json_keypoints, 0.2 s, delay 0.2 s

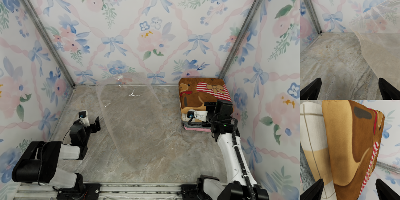R 350 -344 219, 81 -2 -59, 59 -3 81, 81. L 367 320 100, 95 10 -28, 10 -99 -2, 91. Camera -116 -47 881, 63 0 -78, 1 -100 0
{"right": {"points": [253.8, -341.7, 290.2, 320.5, -342.4, 178.3, 380.4, -345.2, 259.9]}, "left": {"points": [252.1, 307.9, 133.8, 372.1, 264.9, 98.5, 361.0, 375.6, 101.2]}}

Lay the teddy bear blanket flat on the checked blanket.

{"right": {"points": [212.4, -340.4, 322.6, 269.2, -340.6, 203.2, 340.3, -343.5, 288.9]}, "left": {"points": [238.4, 339.8, 150.8, 363.0, 316.3, 113.1, 333.7, 423.9, 113.9]}}
